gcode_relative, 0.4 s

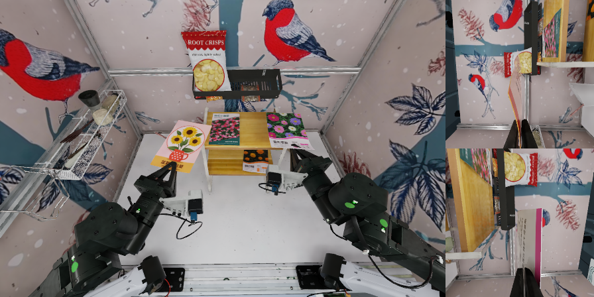R 256 -134 427, 97 25 2, -2 -2 100, 3. L 201 188 426, 94 -33 2, 3 0 -100, 3. Camera -52 63 796, 65 0 -76, -1 -100 0

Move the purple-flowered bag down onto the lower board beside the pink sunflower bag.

T1 G91 G1 X-0.3 Y-53.7 Z5.3 A0.5 B-0.3 C-0.4 S0.0
T2 G91 G1 X-18.1 Y-41.6 Z-6.9 A0.1 B-0.2 C0.2 S0.0
